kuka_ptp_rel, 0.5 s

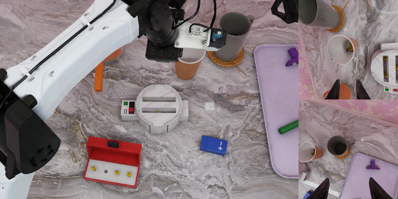R joints 1 101 105 -61 -10 -17, 438 -270 260, 52 18 -84, 33 -94 1, 64. L joints -40 127 128 -66 0 61, 395 -38 183, 32 -27 -91, -92 15 -37, 26. Camera -5 1 723, 45 2 -89, 1 -100 -2

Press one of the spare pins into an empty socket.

R: GRIP(64.1)
L: PTP_REL {A1 -0.08, A2 -11.55, A3 -18.83, A4 2.04, A5 -0.09, A6 -0.43}
L: GRIP(26.5)
